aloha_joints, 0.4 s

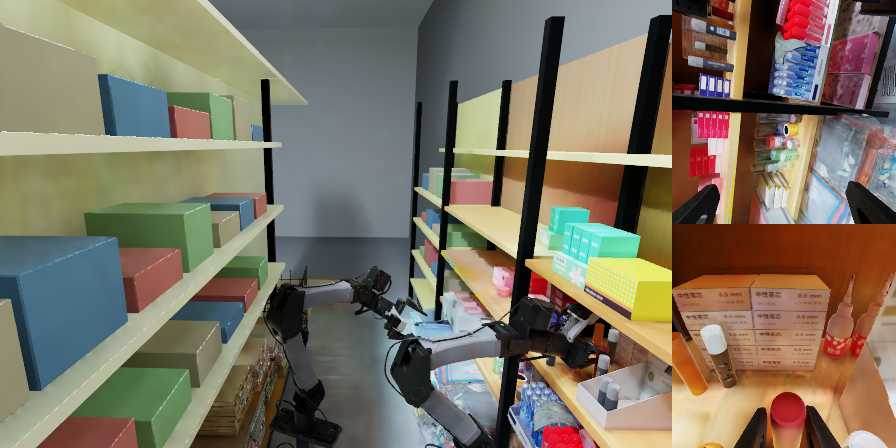R joints -56 45 51 -16 14 2, 141 -507 79, 33 -93 -18, -94 -34 1, 29. L joints -33 72 66 -31 47 103, 224 -53 15, 7 -90 -43, -31 39 -87, 92. Camera -841 -213 574, 91 37 -21, 38 -93 0
[-0.567, 1.250, 1.144, -0.539, 0.818, 1.799, 1.00, -0.986, 0.791, 0.890, -0.271, 0.240, 0.028, 0.31]

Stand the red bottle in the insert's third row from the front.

[-0.567, 1.250, 1.144, -0.539, 0.818, 1.799, 1.00, -0.986, 0.789, 0.890, -0.271, 0.240, 0.028, 0.00]
